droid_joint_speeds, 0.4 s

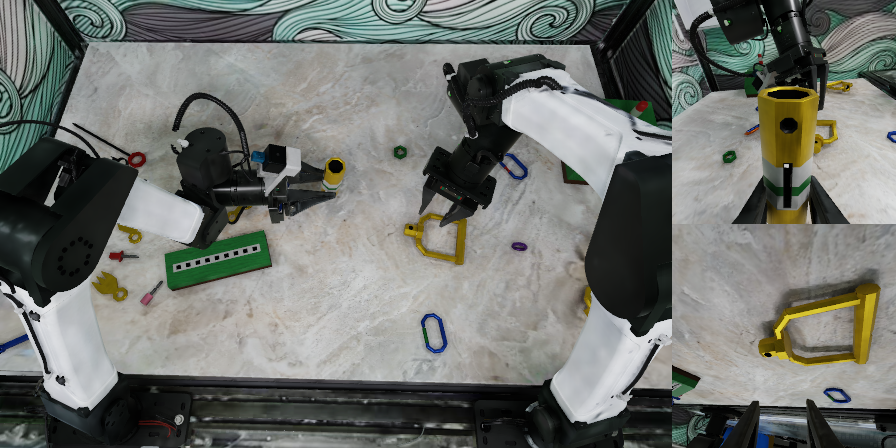R joints 16 113 87 -74 -23 39, 305 -157 85, -25 33 -91, -46 -87 -18, 32. L joints -21 120 46 62 63 18, 340 15 110, 9 -99 -7, -99 -8 -12, 28. Camera -2 -18 698, 42 3 -91, 2 -100 -2

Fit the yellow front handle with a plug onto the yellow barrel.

[-0.01, -0.05, -0.14, 0.06, 0.27, -0.25, 0.65, 0.00, 0.00, 0.00, 0.00, 0.00, 0.00, 1.00]
